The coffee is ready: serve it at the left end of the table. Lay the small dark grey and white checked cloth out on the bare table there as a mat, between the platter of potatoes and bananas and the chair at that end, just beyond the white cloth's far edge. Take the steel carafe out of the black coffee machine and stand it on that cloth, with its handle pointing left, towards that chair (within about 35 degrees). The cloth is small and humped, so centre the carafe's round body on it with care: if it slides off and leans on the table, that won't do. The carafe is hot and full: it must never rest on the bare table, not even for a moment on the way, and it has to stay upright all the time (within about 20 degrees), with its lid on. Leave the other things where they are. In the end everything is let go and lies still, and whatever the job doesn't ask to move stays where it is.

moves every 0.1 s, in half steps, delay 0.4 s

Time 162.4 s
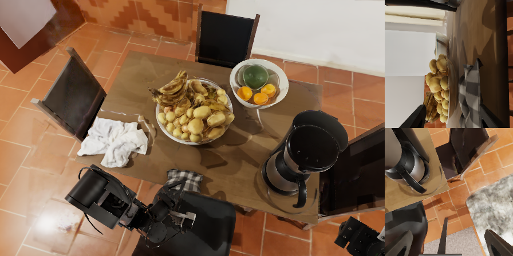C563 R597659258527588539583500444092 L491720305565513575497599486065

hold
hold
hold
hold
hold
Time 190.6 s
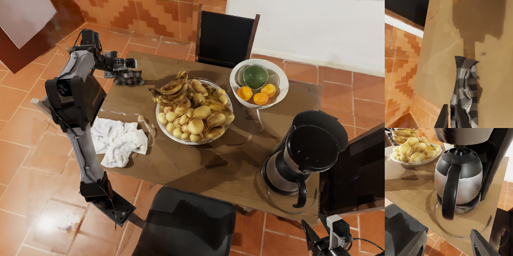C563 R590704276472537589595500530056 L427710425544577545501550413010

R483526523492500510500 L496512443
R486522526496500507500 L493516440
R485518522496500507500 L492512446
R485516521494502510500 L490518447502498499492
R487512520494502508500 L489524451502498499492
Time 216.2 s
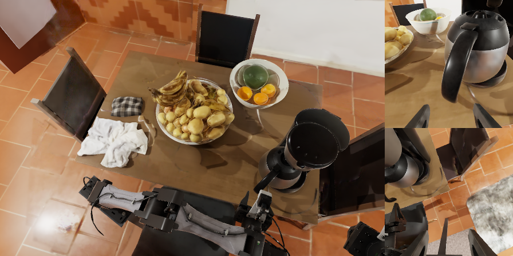C563 R597659258527588540583500444052 L552709295531539587593504464056

L497520530503498510500
L499510527502498508500
L500508523
L499508519
L497508519502500506500
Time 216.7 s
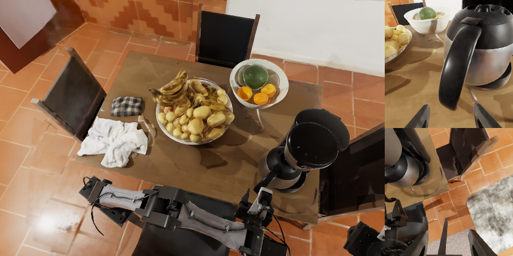C563 R597659258527588540583500444052 L553712298531538587593506464056

L496506517
L496502516
L498496515
L498494515
L497494513
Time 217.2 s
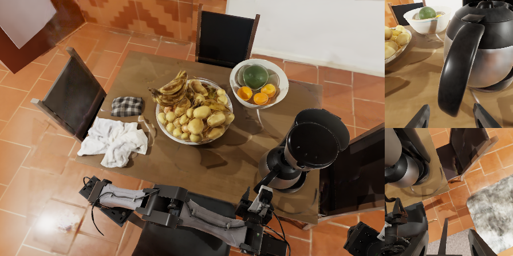C563 R597659258527588540583500444052 L553714299531538587593508464056

L498492507
L501488502
L501488498
L501488498
L501494498
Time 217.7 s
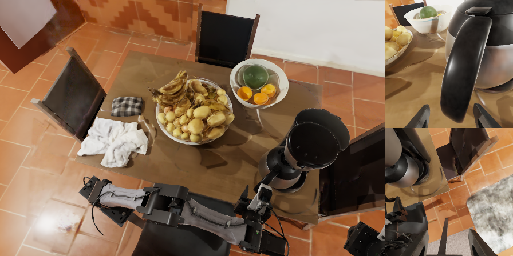C563 R597659258527588540583500444052 L553715301529538588593511465056

hold
hold
hold
L504502499500500500460
L508504500500500500460
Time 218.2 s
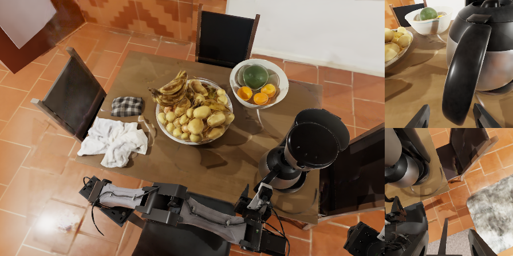C563 R597659258527588540583500444052 L553713301530538587593509464056

L508502500500500500465
L508504500500500500474
L506504500500500500474
L506504500500500500474
L506504500
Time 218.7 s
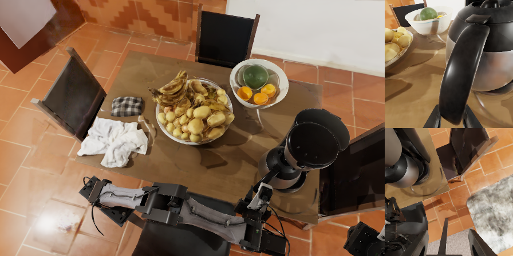C563 R597659258527588540583500444052 L553713301530538587593509464027

L506506500
L506506500
L504508501
L502510501
L500512500
L500512500
L499512502
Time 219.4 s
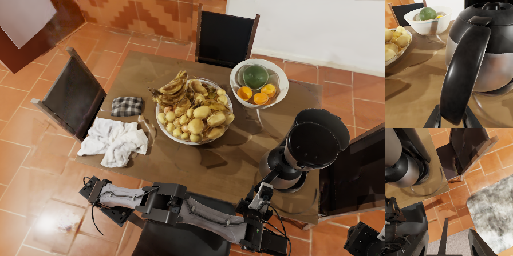C563 R597659258527588540583500444052 L554712301530539587593507464026

L498512501
L496510501
L496510501
L498510501
L498510501
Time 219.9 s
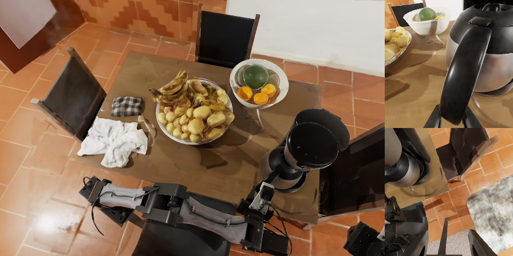C563 R597659258527588540583500444052 L554712301530538587593507464026

L498510501
L498508499
L498508499
L498506499
L498502499
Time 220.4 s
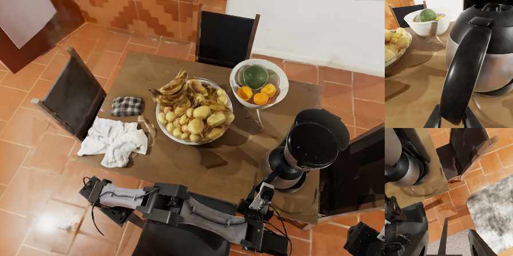C563 R597659258527588540583500444052 L554712301530537588593507465026

L495498497502500499490
L490492494503500497490
L478488487505502497490
L466486480505504495490
L448478474503506497490
L436470467500510500490
L429464467496514499490
L432460468493516498490
L446458475494514500490
L454454483496514499490
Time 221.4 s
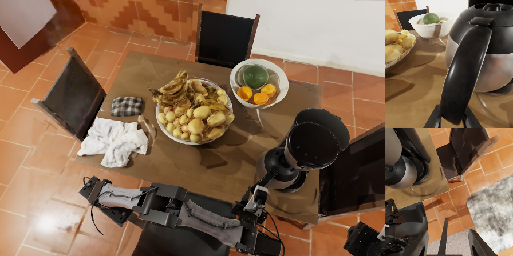C563 R597659258527588540583500444052 L548713300532532589593508464026

L462452487497512497490
L462448489498512499490
L468446490497512497490
L475448490497510495490
L481448490498508492490
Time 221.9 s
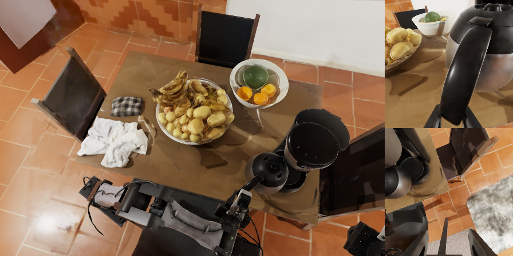C563 R597659258527588540583500444052 L537713297537534586590508458026

L483448490498508492490
L481446490497508490490
L479444491497508490490
L483446490499506490490
L489446490499506488490
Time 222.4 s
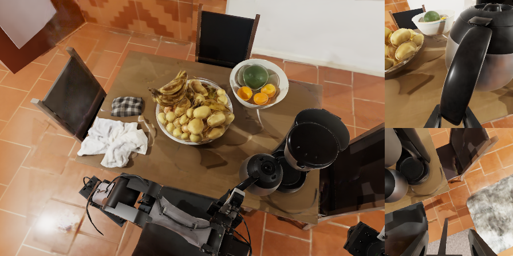C563 R597659258527588540583500444052 L532712297540535584588511454026

L493448489498504486490
L496448491498504486490
L496448491498502486490
L496448491498502486490
L497448490498502486490
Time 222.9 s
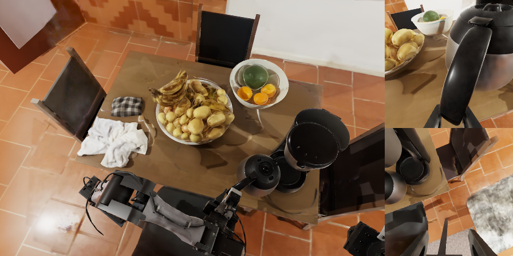C563 R597659258527588540583500444052 L530711297542536583587512451026

L498450492498502486490
L499452498500500485490
L501458504502496485490
L502472506503496489490
L502484506504496491490
